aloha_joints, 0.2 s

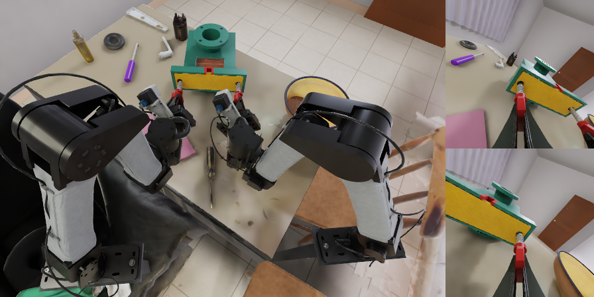R joints 52 129 47 81 59 -30, 382 -52 97, 99 -12 -1, -10 -85 52, 10. L joints -37 122 31 88 -31 -32, 398 119 99, 99 -10 -4, -7 -86 51, 10. Camera -26 46 605, 46 -7 -89, -8 -100 4
[-0.652, 2.126, 0.542, 1.539, -0.550, -0.561, 0.11, 0.914, 2.253, 0.813, 1.420, 1.034, -0.523, 0.11]

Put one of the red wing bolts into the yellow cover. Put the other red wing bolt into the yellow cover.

[-0.637, 2.131, 0.563, 1.539, -0.528, -0.562, 0.00, 0.902, 2.264, 0.822, 1.435, 1.015, -0.536, 0.00]
